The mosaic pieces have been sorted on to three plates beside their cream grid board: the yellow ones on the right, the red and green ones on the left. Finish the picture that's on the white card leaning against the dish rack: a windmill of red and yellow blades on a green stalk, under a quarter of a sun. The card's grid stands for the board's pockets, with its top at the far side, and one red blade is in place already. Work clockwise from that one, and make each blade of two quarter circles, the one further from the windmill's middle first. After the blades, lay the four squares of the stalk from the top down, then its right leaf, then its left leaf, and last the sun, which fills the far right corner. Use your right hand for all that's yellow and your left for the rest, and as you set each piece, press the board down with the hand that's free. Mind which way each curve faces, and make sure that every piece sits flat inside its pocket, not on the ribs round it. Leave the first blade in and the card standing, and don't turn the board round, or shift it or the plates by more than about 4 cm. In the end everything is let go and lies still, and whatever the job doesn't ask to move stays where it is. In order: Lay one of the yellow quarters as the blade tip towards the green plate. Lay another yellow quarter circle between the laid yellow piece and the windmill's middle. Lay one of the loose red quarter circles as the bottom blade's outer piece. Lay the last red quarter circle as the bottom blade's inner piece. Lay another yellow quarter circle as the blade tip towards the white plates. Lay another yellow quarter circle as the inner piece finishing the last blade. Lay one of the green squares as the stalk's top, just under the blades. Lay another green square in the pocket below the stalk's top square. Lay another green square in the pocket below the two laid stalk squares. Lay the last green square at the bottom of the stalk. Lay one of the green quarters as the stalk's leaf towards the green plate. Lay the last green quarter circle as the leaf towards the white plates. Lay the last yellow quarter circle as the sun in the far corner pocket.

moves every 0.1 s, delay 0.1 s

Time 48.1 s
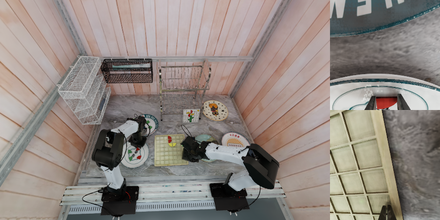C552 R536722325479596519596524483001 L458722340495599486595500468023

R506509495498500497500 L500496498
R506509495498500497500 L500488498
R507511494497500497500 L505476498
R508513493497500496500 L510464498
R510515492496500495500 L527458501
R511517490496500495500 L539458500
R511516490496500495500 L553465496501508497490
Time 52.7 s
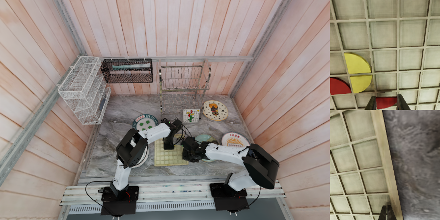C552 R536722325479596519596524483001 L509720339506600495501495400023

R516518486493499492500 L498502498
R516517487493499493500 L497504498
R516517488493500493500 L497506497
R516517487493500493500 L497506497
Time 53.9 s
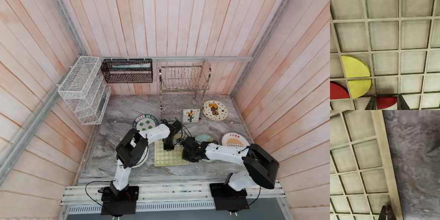C552 R536722325479596519596524483001 L509721339507600496501496400023

R515517486493499493500 L497502497
R515517486493499493500 L497502497
R515517487493499493500 L497502497
R516517487493499493500 L497502497
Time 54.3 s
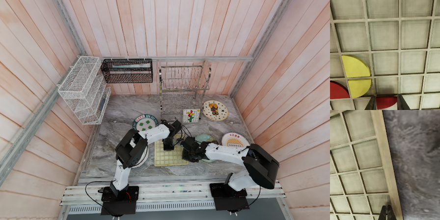C552 R536722325479596519596524483001 L509721339508600497501497400023

R515517487493499493500 L497502498
R515517486493499493500 L493502500
R515517486493499493500 L489502501498500503490
R515517486493499493500 L486502503498500503490
R516517487493499493500 L483502504497500503490
R516517487493499493500 L483502504497499504490
R516518487493499493500 L491500506
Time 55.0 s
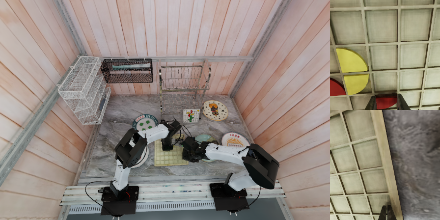C552 R536722325479596519596524484001 L506722339507600494502494400023

R515517486493499493500 L494500504
R515517486493499493500 L494500505
R515517486493499493500 L494500505
R515517487493499493500 L494500505
R516517487493499493500 L494500505
R516518487493499493500 L495500504
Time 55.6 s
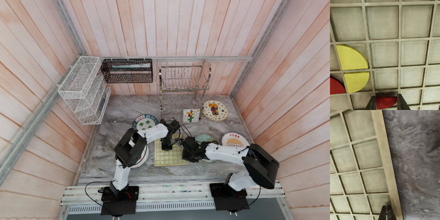C552 R536722325479596519596524484001 L506722338507600493501493400023

R515517486493499493500 L495500504
R515517486493499493500 L495500504
R515517486493499493500 L496500504
R516518487493499493500 L496500503
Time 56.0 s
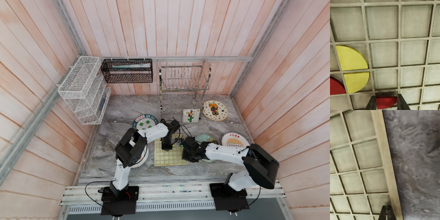C552 R536722325479596519595525484001 L506722339507599492501492400023

R516518486493499492500 L497500503
R517518486493499492500 L497500503
R517518486493499492500 L498500502
R518518486493500492500 L498500502
R517518486493500492500 L498500502
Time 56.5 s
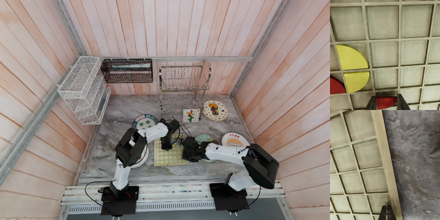C552 R536722325478596520595525484001 L506722339506600492501492400023

R518518485493500492500 L498500502
R519518486493500492500
R519518486493500491500
R519518485492500491500
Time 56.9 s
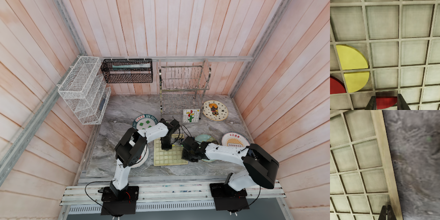C552 R535722325478595520595526484001 L505722339506600493501493400023

R519518485492499491500 L500500501501500500514
R520518485492500491500 L500500501501500500512
R519518485492500491500 L500500501501500499508
R519518484492500491500 L511500494498501495500
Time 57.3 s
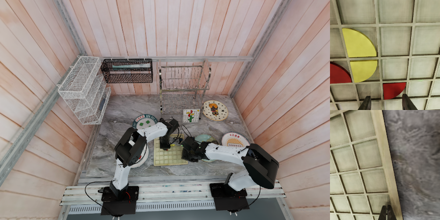C552 R535722325478595520595526484001 L501722342499600497504497400035

R519518485492500491500 L516500490497502493500
R519518485492499491500 L516500491497502493500
R519518485492500491500 L514500492498502494500
R519518485492500491500 L512499495498501495500
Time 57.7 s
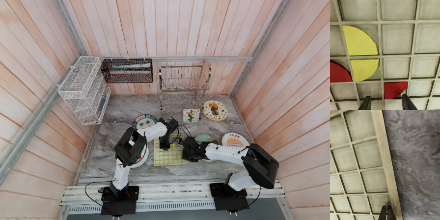C552 R535722325478595520595526484001 L503722341502600495503495400035

R519518485492500491500 L507498497499501496500
R519518485492500491500 L504498500
R519518485492499491500 L501498501
R519518485492499491500 L500498501
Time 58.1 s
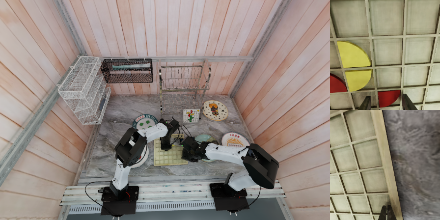C552 R535722325478595520595526484001 L505722340505600494502494400035

R519518485492500491500 L499498501
R519518484492499491500 L499498501
R519518484492499491500 L499499501
R519518485492500491500
R519518485492500491500
R519518485492500491500
R519518485492499491500
R519518485492499491500
R519518484492500491500
R519518484492499491500 L500498501
R519518484492499491500
R519518485492500491500
R519518485492500491500
R519518485492500491500
R519518485492500491500
R519518485492499491500
R519518485492499491500
R519518485492500491500
R519518484492499491500 L499491500
R519518484492499491500 L499483500
R519518485492500491500 L494470498500501501500
R519518485492500491500 L491461497501502502500
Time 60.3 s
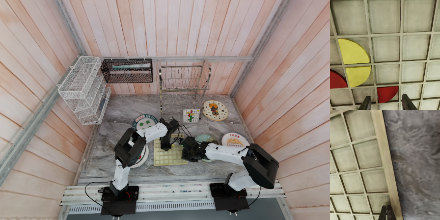C552 R535722325478595520595526484001 L504719339505600494501494400035

R519518485492500491500 L474461491502506504500
R519518485492499491500 L458466486502508506500
R519518485492499491500 L438478479501511509500
R519518484492500491500 L424490474501513511500
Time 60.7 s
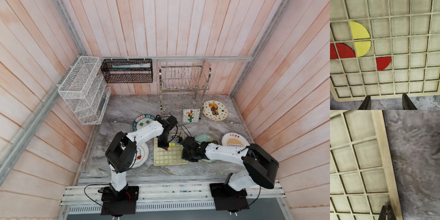C552 R535722325478595520595526484001 L495706337504600500495500400035

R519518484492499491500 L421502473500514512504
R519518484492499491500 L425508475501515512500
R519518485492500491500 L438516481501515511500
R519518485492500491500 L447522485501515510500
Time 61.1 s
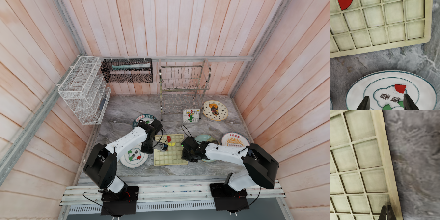C552 R535722325478595520595526484001 L471706327493600501484500401038

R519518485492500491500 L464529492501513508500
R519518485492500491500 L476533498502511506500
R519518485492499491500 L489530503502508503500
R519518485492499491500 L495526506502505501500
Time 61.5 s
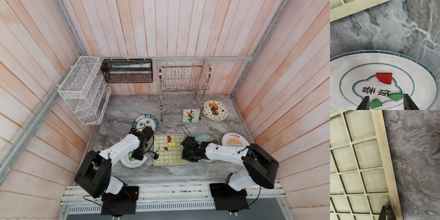C552 R535722325478595520595526484001 L461715322486599502473498404038

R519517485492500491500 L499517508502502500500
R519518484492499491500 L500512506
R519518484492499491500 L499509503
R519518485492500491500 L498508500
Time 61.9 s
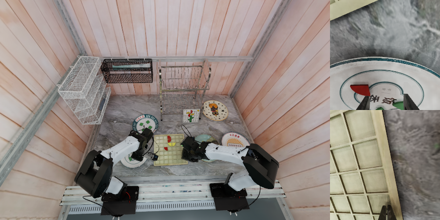C552 R535722325478595520595526484001 L461717325487599506471502404038

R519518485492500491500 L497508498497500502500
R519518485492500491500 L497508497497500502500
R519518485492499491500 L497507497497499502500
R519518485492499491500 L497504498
